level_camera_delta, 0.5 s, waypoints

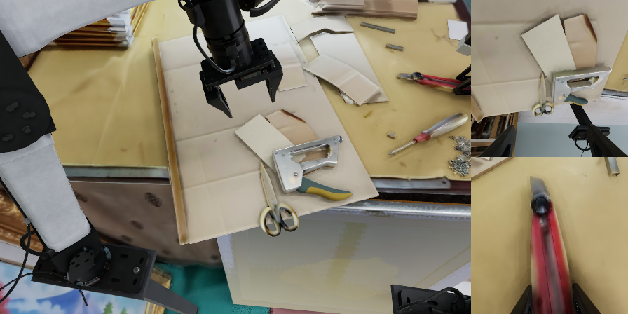R 490 542 513, -50 80 32, 49 -4 87, 40. L -3 388 347, 21 97 -8, 95 -19 23, 74. Camera 562, -6 85 53, 100 7 0

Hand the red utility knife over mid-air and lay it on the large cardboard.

R470400480514514498460 L499501499500500500499
